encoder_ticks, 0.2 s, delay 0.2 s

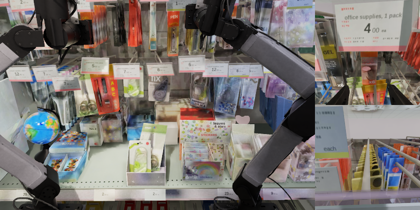R joints 57 68 100 -18 57 -12, 263 -167 593, 99 -1 12, -1 -100 0, 36. L joints -63 58 95 -38 -64 -2, 226 205 547, 100 1 0, 1 -100 0, 59. Camera -517 -37 609, 92 1 -39, 0 -100 -1
2695,2822,3187,1845,2698,1911,36,1329,2709,3126,1620,1325,2029,59

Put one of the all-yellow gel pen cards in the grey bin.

2720,2819,3200,1840,2723,1898,0,1329,2709,3126,1620,1325,2029,60
